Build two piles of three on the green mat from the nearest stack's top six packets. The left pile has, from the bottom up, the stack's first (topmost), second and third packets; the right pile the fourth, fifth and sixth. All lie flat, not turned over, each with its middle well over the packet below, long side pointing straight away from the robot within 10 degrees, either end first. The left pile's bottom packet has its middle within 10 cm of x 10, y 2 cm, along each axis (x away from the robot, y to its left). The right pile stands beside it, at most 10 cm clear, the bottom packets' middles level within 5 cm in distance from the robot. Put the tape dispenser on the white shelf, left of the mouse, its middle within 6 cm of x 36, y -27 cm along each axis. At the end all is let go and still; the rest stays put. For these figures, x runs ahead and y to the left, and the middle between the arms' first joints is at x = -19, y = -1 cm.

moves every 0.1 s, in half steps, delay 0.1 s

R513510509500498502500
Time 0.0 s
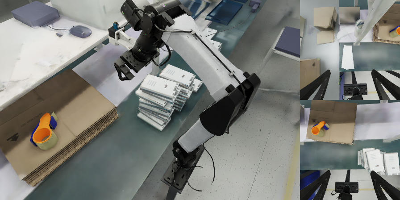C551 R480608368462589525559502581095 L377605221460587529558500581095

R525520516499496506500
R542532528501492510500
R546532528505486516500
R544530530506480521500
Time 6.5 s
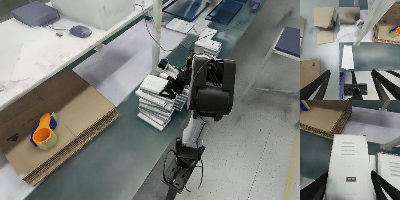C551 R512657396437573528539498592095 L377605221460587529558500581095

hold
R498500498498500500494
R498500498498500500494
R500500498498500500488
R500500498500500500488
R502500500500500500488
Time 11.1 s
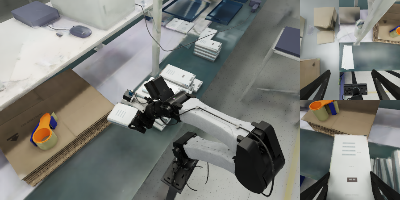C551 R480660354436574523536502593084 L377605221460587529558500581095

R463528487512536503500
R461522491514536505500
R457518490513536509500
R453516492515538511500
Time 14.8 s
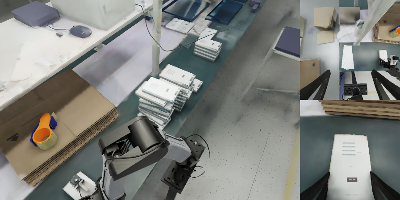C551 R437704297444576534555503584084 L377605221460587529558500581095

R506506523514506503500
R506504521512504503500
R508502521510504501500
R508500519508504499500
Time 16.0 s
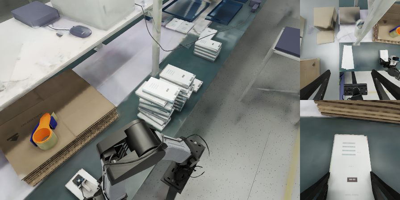C551 R438705300444572540556498583084 L377605221460587529558500581095

R496496498
R496496498
R496498498
R496498498
R496498496
R496498496498500500514
R496498496498500500511
R496496496498500500508
R496496496
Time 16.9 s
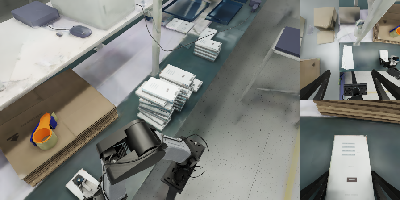C551 R439705300444573540556498583093 L377605221460587529558500581095

R497496494
R497496494
R498496496
R500496498498498502500
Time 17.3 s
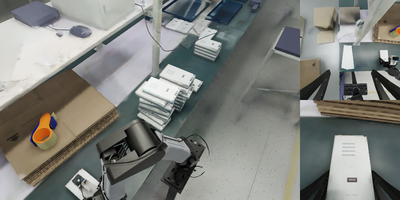C551 R438705300444573540556497583093 L377605221460587529558500581095

R498490498496498504500
R496482496495500506500
R496472496493500509500
R496466496493500511500
R500460500493498511500
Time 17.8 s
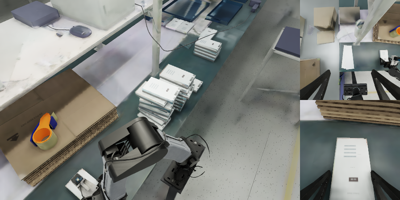C551 R438702300442572539556500583093 L377605221460587529558500581095

R500456498491498513500
R506436503493500509500
R509420507495500506500
R530406529
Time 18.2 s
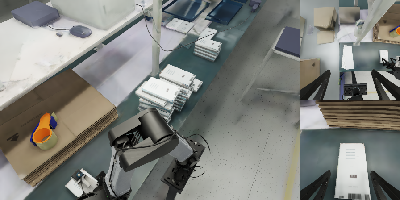C551 R438696300439570537556506583093 L377605221460587529558500581095

R552408553
R576418575503496492500
R583424580501492488500
R586428578501490488500
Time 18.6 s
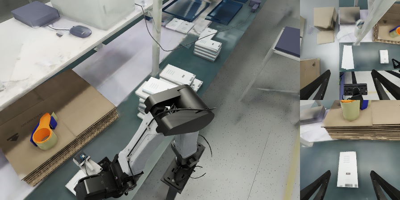C551 R443675308435567536558512581093 L377605221460587529558500581095

R584428574501488486500
R583440565501486484500
R581452561502484482500
R576470551502484478500
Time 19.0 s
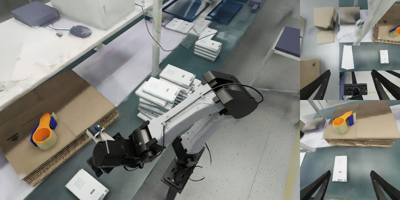C551 R453657322432565535557516580093 L377605221460587529558500581095

R571484542502484478500
R565492538502482478500
R561486539499482484500
R557482539499482488500
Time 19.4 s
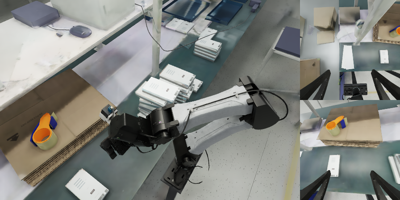C551 R464651333435568536557513581093 L377605221460587529558500581095

R553480537497480490500
R549484534497478492500
R545486534495476493500
R544492530494474495500
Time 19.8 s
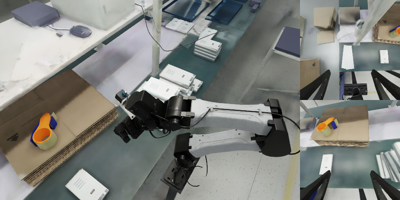C551 R475647344438570537560511579093 L377605221460587529558500581095

R540492530496472500500
R536494527496468502500
R532492527498466504500
R526488526497464506500
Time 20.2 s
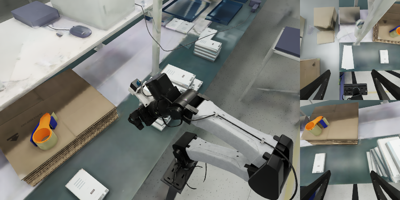C551 R487647355442573538563510577093 L377605221460587529558500581095

R522488528499462508500
R521488532499462510500
R521486536501464512500
R521482540503466512500
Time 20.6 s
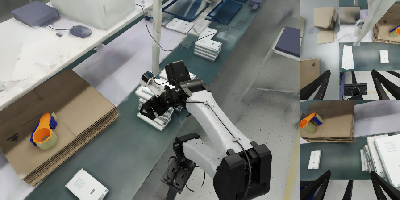C551 R496648364443575533561512578093 L377605221460587529558500581095

R522482542505468512500
R526482546507470513500
R530482549507474513500
R530482551507476513500
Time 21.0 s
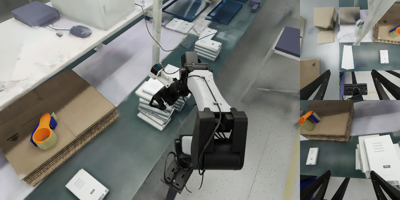C551 R505648374441576527556514582093 L377605221460587529558500581095

R530484551507478513500
R532488551505480514500
R532488551503484514500
R515488533503486514500
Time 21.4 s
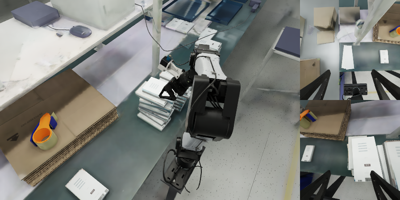C551 R513647383440576525552513584093 L377605221460587529558500581095

R508492527503488514500
R504494522503490514500
R508496529501492514500
R504498526501494514500
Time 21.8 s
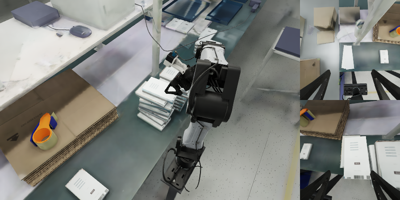C551 R519648390439576524549512586094 L377605221460587529558500581095

R496500520501494514500
R491502513499494514500
R489504513499496514500
R489504515501496514500
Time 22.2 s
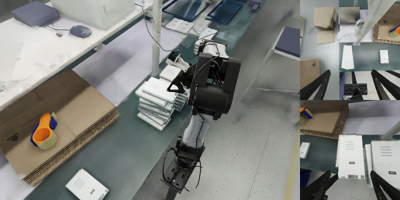C551 R521649393439576523548513587094 L377605221460587529558500581095

R491506515501498514500
R490506517503498514500
R490502517503498514500
R489498515503496514500
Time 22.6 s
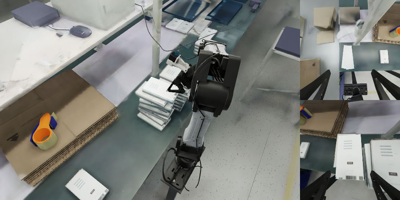C551 R522651395439576522548514587094 L377605221460587529558500581095

R487494511503496514500
R485494509503498514500
R486494505501498514500
R486494505501498514500
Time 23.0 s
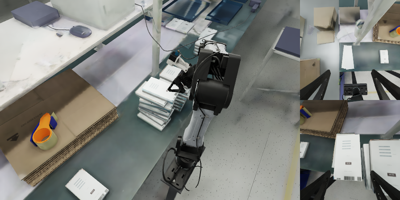C551 R522651396439576522547513587094 L377605221460587529558500581095

R486494503501498514500
R486494503501498512500
R490494501501498508500
R494494501
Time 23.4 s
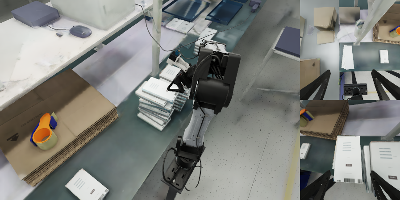C551 R521651396436573522547514587094 L377605221460587529558500581095

R496498500
hold
hold
hold
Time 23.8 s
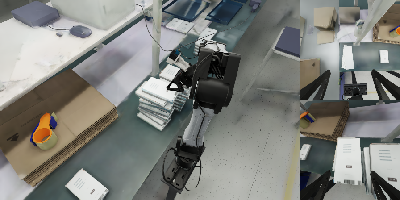C551 R520650397434572523546514588094 L377605221460587529558500581095

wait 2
R488520501498502500500
R478536502
R473546506
R475544512
R481532512
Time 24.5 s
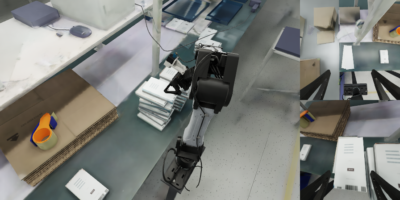C551 R518654396433572521545516588094 L377605221460587529558500581095

R483528507
R484522497
R489518493504504496500
R492516495513504493500
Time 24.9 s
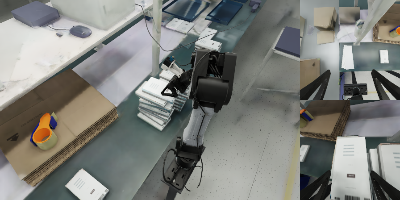C551 R515658396433571521545517587094 L377605221460587529558500581095

R496514498521504490500
R500510504523502488500
R501512508525502484500
R503516512526502482500
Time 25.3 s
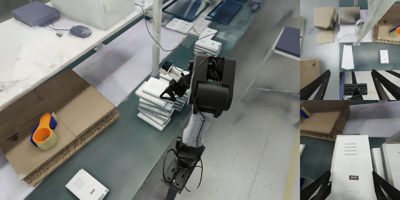C551 R514661395435571526547510588094 L377605221460587529558500581095

R503512510522502484500
R505504512515502489500
R505502510509504493500
R505500508507504493500
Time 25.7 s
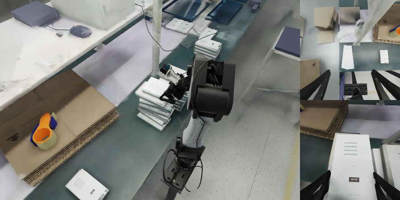C551 R513663395438572531546502589094 L377605221460587529558500581095

R504502504505504494500
R504502502505502494500
R502500502505502494500
R502498504
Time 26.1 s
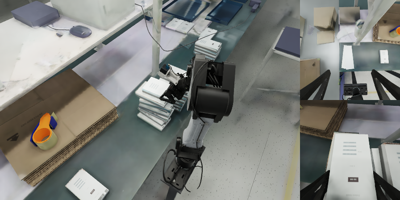C551 R514663395439572533547500588094 L377605221460587529558500581095

hold
hold
hold
hold
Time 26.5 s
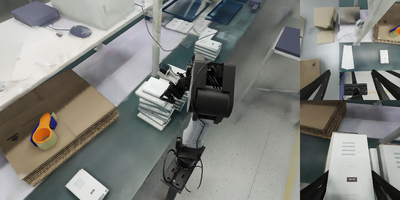C551 R514663396441573534548497588094 L377605221460587529558500581095

hold
R500500498498500502494
R500502498498500502494
R498500498498500502488
R500500498498500502488
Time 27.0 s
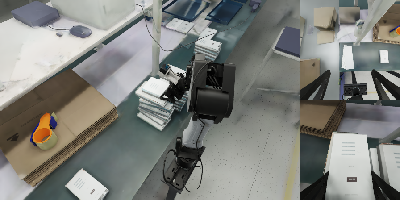C551 R514663396441573534548497588087 L377605221460587529558500581095

R500500498500500502488
R500500498500500500488
R500500500500500500494
R500500498500500500494
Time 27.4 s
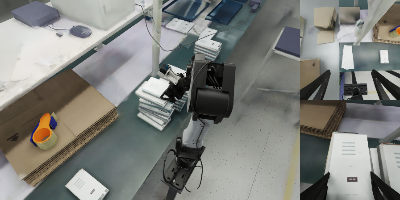C551 R514663396441573534548498588084 L377605221460587529558500581095

R502492498500500500494
R504482496500500500504
R507470495
R508456495
R508460501
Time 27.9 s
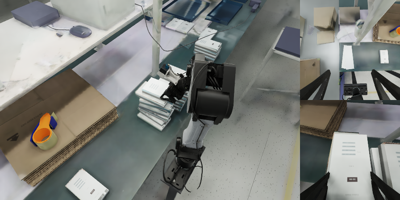C551 R514662394440573532548500588084 L377605221460587529558500581095

R507466509506498501500
R505474510508498501500
R505478512508498501500
R503478516510498499500
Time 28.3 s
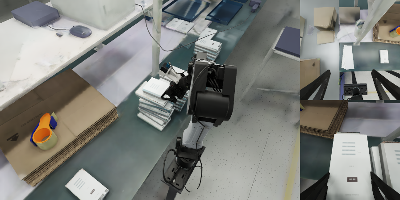C551 R515660393440574531548502588084 L377605221460587529558500581095

R503478516510498499500
R503480516510498501500
R501486510508500501500
R499492506
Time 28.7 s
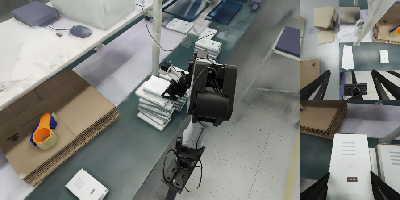C551 R515659394441574532548500588084 L377605221460587529558500581095

R498494504
R498496502
hold
hold
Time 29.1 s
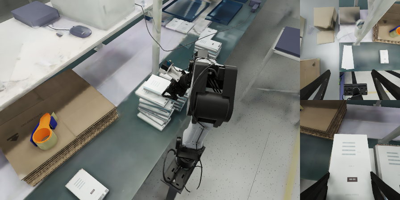C551 R515658395441573534548498588084 L377605221460587529558500581095

hold
hold
hold
hold
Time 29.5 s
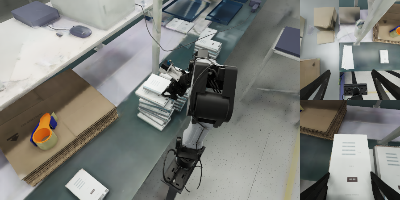C551 R515657395440572534547497588084 L377605221460587529558500581095

R483504484
R470504471
R452504454
R440504447
R437506444496506498500
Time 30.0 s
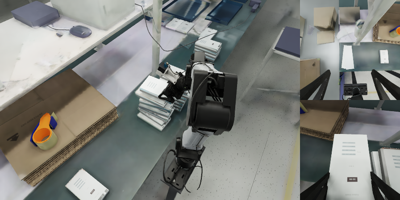C551 R510657390439571535546497589084 L377605221460587529558500581095

R442508447494510497500
R446512451494512495500
R450514453496514496500
R452520456497516494500
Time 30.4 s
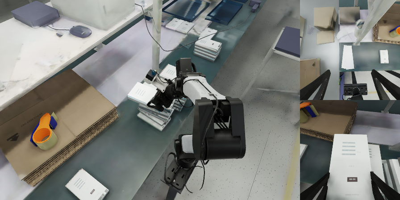C551 R498656379437570533544498590084 L377605221460587529558500581095

R456520456497518494500
R459522460499520494500
R461524462501522494500
R463526465502524496500
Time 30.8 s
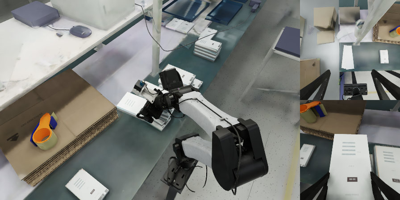C551 R488659366437571530543500590084 L377605221460587529558500581095

R463524469504526496500
R464522473506528497500
R462520477508528499500
R462518481510530501500
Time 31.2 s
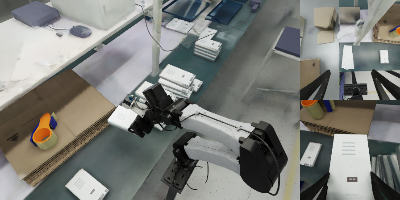C551 R480665353438574527541502591084 L377605221460587529558500581095

R459514482512532503500
R455510484514534505500
R451508484515534507500
R451508484515534509500
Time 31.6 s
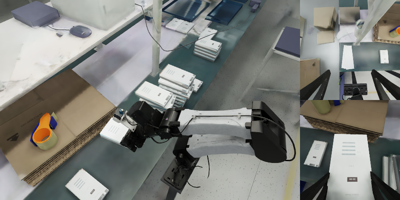C551 R473670342440576526542502591084 L377605221460587529558500581095

R447504483517534514500
R443500483517534518500
R435496480516532520500
R428488478516532522500
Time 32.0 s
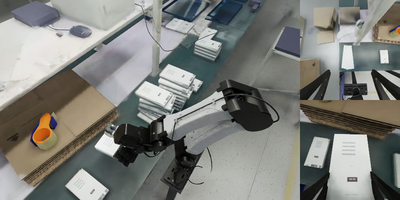C551 R469678332446579528545498589084 L377605221460587529558500581095

R418480473516530525500
R416480469514528527500
R423486467514526525500
R427492465514524523500
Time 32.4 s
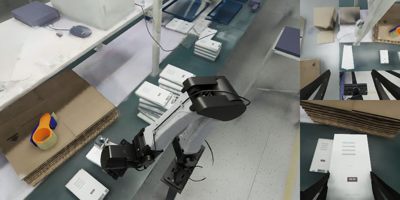C551 R461680323447579531548498588084 L377605221460587529558500581095

R429494462516522522500
R429496460516522522500
R431498460516522520500
R435502462517520518500
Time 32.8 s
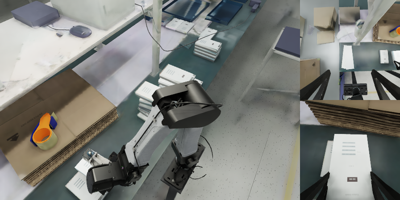C551 R450684311446578533552499586084 L377605221460587529558500581095

R439508463517518516500
R450522476519516514500
R461530487519514512500
R472526502521512512500
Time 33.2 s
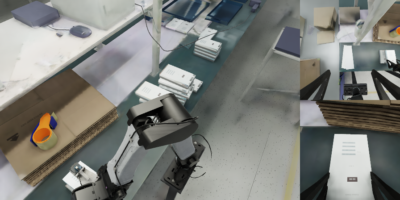C551 R442689301446577534554502584084 L377605221460587529558500581095

R477522512519512514500
R478516516519510516500
R480514520519510516500
R482512523519508516500
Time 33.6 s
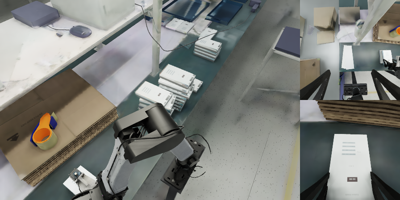C551 R440695299447578535556501583084 L377605221460587529558500581095

R482506523519508514500
R486504521519506514500
R490506519517506510500
R492508517515504509500
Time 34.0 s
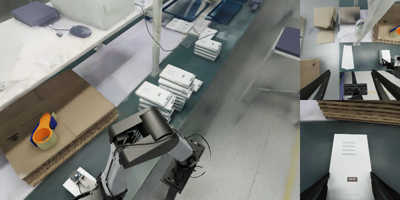C551 R439698299446577534556502583084 L377605221460587529558500581095

R497512514513502507500
R497510514514502505500
R499510514514502505500
R501508514516502503500
